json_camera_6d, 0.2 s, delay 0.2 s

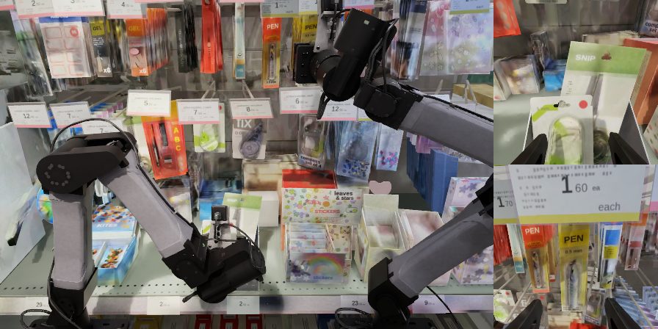R 136 -217 696, -3 -50 87, 100 -2 3, 60. L -51 167 824, 6 -32 95, 100 1 -6, 59. Camera 609, -1 -92 -39
{"right": {"position": [0.136, -0.217, 0.696], "rotation": [-0.002, -0.866, -0.500, 1.000, -0.017, 0.026], "gripper": 0.060}, "left": {"position": [-0.051, 0.167, 0.824], "rotation": [-0.010, -0.949, -0.316, 0.998, 0.009, -0.059], "gripper": 0.059}}

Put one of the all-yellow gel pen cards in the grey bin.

{"right": {"position": [0.135, -0.217, 0.696], "rotation": [-0.001, -0.866, -0.500, 0.999, -0.017, 0.027], "gripper": 0.060}, "left": {"position": [-0.088, 0.065, 0.787], "rotation": [0.027, -0.981, -0.191, 0.992, 0.050, -0.115], "gripper": 0.060}}
